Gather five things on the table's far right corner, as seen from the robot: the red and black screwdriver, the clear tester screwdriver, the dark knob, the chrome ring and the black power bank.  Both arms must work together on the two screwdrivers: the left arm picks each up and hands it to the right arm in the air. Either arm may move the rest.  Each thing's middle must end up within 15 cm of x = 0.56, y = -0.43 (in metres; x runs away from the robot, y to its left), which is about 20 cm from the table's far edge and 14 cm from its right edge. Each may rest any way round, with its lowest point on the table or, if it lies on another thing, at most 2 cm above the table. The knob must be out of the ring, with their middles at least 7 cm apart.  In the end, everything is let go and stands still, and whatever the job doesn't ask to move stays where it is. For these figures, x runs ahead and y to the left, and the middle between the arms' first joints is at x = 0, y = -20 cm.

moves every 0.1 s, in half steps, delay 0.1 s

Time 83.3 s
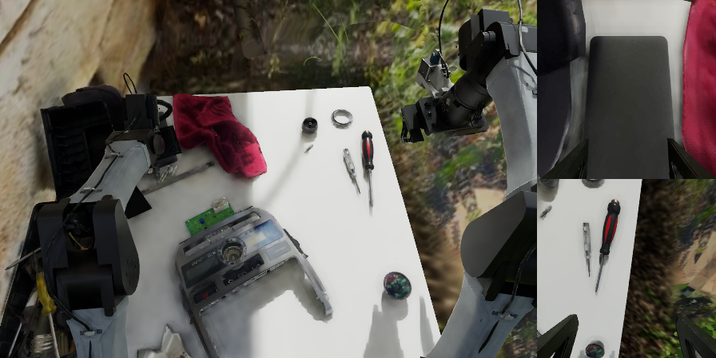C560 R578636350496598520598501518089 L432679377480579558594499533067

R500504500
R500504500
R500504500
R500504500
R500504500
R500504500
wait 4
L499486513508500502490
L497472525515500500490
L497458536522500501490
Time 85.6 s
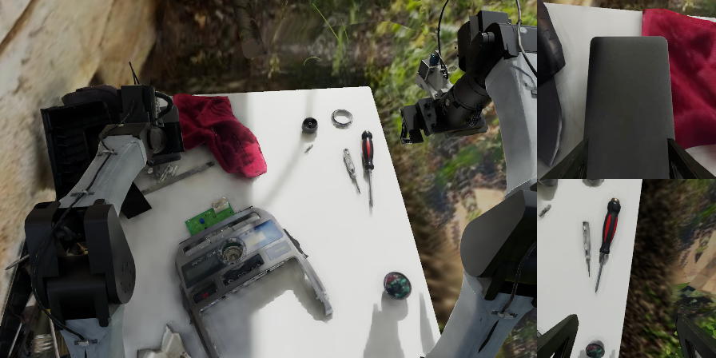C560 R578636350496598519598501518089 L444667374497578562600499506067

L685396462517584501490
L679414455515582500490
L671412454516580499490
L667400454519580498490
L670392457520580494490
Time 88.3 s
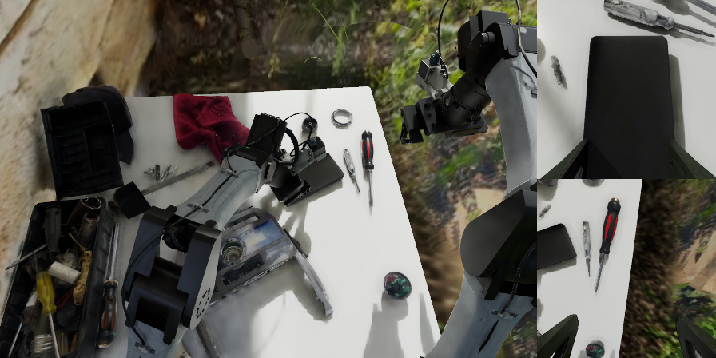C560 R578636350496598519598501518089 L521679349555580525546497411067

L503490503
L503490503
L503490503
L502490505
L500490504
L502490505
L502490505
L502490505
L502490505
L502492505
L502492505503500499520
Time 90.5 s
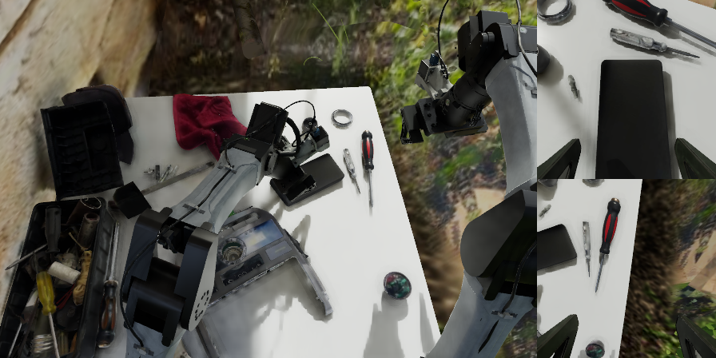C560 R578636350496598519598501518089 L522669349557578525545497411086

L465356442
L456376424504498500500
L448424417
L449462424493498506500
L457490445491498505500
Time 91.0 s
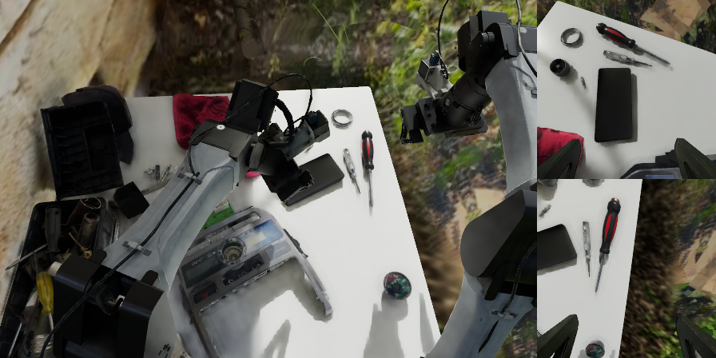C560 R578636350496598519598501518089 L516644337558576529544500410086

L465500462491498505500
L475506477494498504500
L482508487
L486510491
L487510494
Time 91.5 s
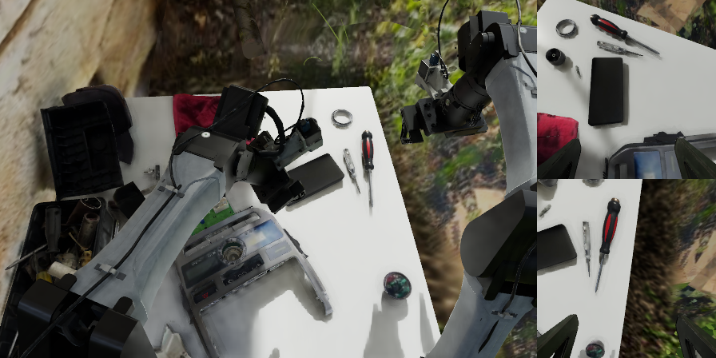C560 R578636350496598519598501518089 L513642331557578527544499410086

L487508494
L487508494
L488506497
L492504498
L496500498
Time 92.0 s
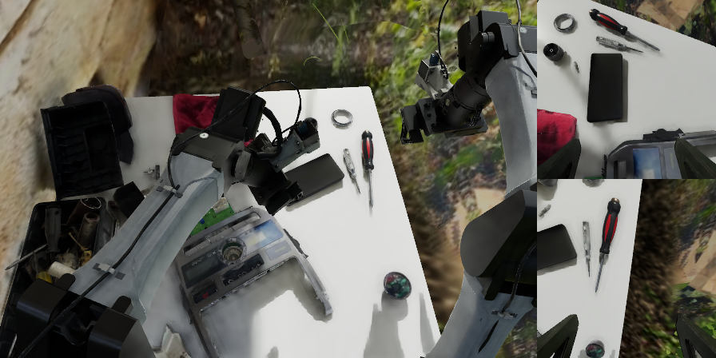C560 R578636350496598519598501518089 L511643331556579526545498411086

hold
hold
hold
hold
hold
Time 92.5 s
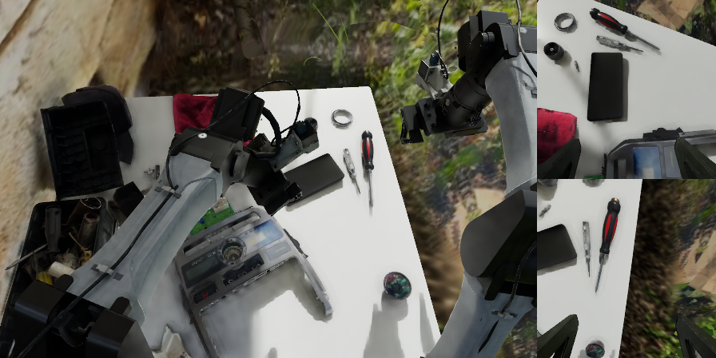C560 R578636350496598519598501518089 L511642330556579526545498411086

hold
hold
hold
hold
hold
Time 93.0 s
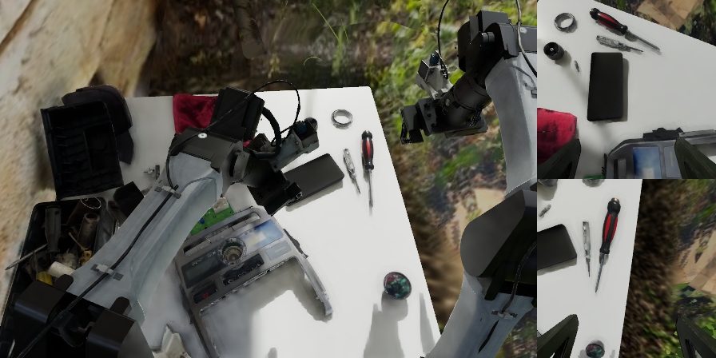C560 R578636350496598519598501518089 L511642330556579526545498411086

hold
hold
hold
hold
hold
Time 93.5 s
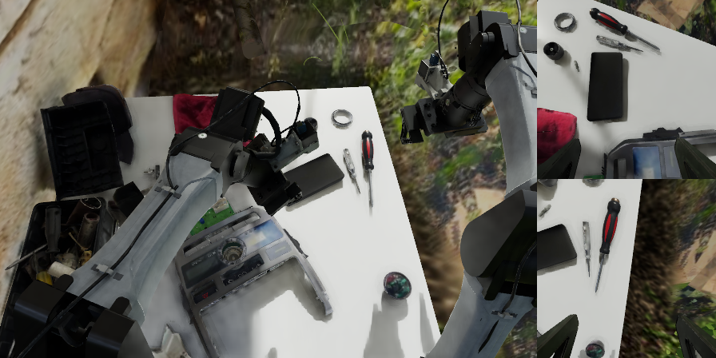C560 R578636350496598519598501518089 L511642330556579526545497411086

done
